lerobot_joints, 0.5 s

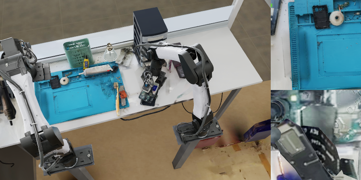R joints 23 113 76 -59 -10 -118, 295 -154 21, -15 13 -98, 64 77 0, 75. L joints 11 77 99 -84 5 12, 273 349 306, 48 1 -88, -2 -100 -2, 92. Camera -341 85 1106, 50 -11 -86, -23 -97 0
{"right_j1.pos": 23.0, "right_j2.pos": 113.1, "right_j3.pos": 75.9, "right_j4.pos": -58.6, "right_j5.pos": -9.8, "right_j6.pos": -117.7, "right_grip.pos": 82, "left_j1.pos": 11.4, "left_j2.pos": 76.7, "left_j3.pos": 98.6, "left_j4.pos": -84.4, "left_j5.pos": 5.4, "left_j6.pos": 11.7, "left_grip.pos": 100}

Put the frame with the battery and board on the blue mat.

{"right_j1.pos": 23.5, "right_j2.pos": 106.3, "right_j3.pos": 74.6, "right_j4.pos": -59.3, "right_j5.pos": -9.5, "right_j6.pos": -117.1, "right_grip.pos": 70, "left_j1.pos": 11.4, "left_j2.pos": 76.7, "left_j3.pos": 98.6, "left_j4.pos": -84.4, "left_j5.pos": 5.4, "left_j6.pos": 11.7, "left_grip.pos": 100}
